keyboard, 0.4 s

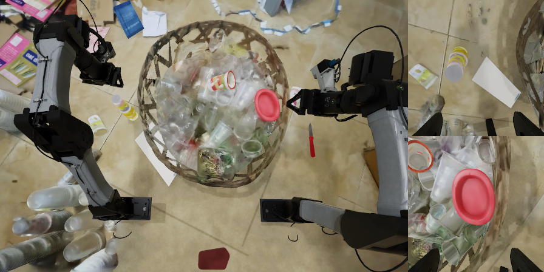R 288 552 241, -36 87 33, 93 36 7, 74. L -343 634 364, 10 99 3, 98 -9 -15, 76. Camera 964, -1 97 25, 100 1 0

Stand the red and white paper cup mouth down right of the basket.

L> d96 r29 w8 i14 e22 l11
